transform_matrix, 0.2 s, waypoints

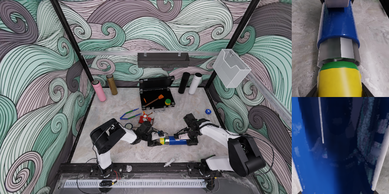R 181 -241 33, 0 1 -100, 100 1 0, 65. L 179 -42 31, -2 -81 -58, -100 2 0, 50. Camera -131 56 876, 65 0 -76, 0 -100 -1
right matrix: -0.013 1.000 0.001 0.181 1.000 0.013 0.011 -0.241 0.011 0.002 -1.000 0.033; gripper: 0.065
left matrix: -0.017 -1.000 -0.018 0.179 -0.579 0.024 -0.815 -0.042 0.815 -0.004 -0.579 0.031; gripper: 0.050

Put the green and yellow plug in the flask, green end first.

right matrix: -0.013 1.000 0.003 0.181 1.000 0.013 0.012 -0.240 0.012 0.004 -1.000 0.032; gripper: 0.050
left matrix: -0.006 -1.000 0.014 0.185 -0.587 -0.008 -0.809 -0.048 0.809 -0.013 -0.587 0.030; gripper: 0.040
